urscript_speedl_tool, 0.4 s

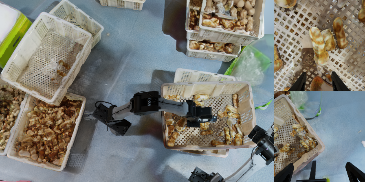R 575 1529 239, 27 89 37, 81 -1 -58, 94. L 318 1813 370, 27 96 -2, -12 1 -99, 46. Camera 2209, 0 96 29, 100 0 0

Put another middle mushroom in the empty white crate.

speedl(in_tool([0.000, 0.000, 0.000, 0.00, 0.00, 0.00]), a=5) # right
rq_move(0) # right
speedl(in_tool([0.001, 0.000, 0.000, 0.02, 0.00, 0.01]), a=5) # left
rq_move(130) # left
